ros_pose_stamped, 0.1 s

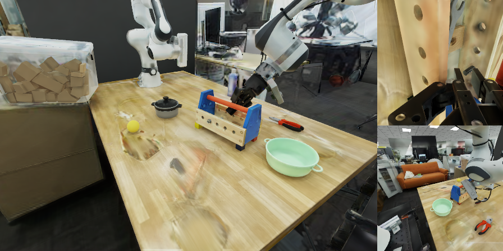R 662 36 102, 27 65 -71, -3 74 67, 19. Camera 217 594 426, 69 -53 -49, -61 -79 -1
pose: {position: {x: 0.6616, y: 0.0358, z: 0.1020}, orientation: {x: 0.035, y: 0.924, z: 0.358, w: 0.131}}
gripper: {position: 0.0190}

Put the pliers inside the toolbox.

pose: {position: {x: 0.6615, y: 0.0347, z: 0.1036}, orientation: {x: 0.036, y: 0.923, z: 0.359, w: 0.131}}
gripper: {position: 0.0187}
